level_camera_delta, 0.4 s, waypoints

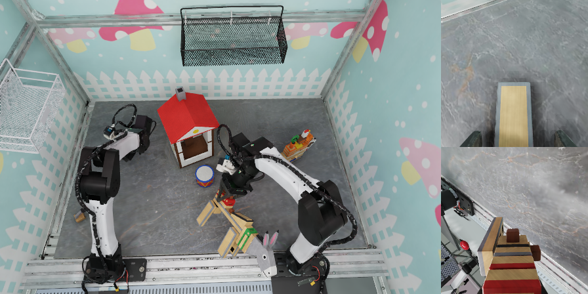R 24 843 299, -54 74 -40, 74 64 19, 31. L -400 966 558, -66 71 25, 37 2 93, 62. Camera 986, 1 86 51, 100 -2 0

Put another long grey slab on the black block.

R500500500500500500469 L501508498499501499501
